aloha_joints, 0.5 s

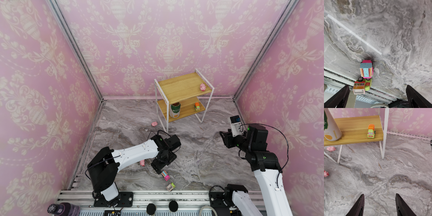R joints -4 46 53 -43 -16 -12, 266 -281 259, 79 21 -58, 26 -97 0, 47. L joints -57 97 71 -60 9 -98, 151 29 88, -9 -14 -99, 66 -75 4, 86. Camera -101 42 906, 63 1 -77, 0 -100 -1
[-0.988, 1.698, 1.235, -1.045, 0.156, -1.713, 0.91, -0.074, 0.811, 0.921, -0.756, -0.282, -0.206, 0.50]

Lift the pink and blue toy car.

[-0.986, 1.682, 1.213, -1.102, 0.174, -1.716, 0.92, -0.074, 0.811, 0.921, -0.756, -0.282, -0.206, 0.51]
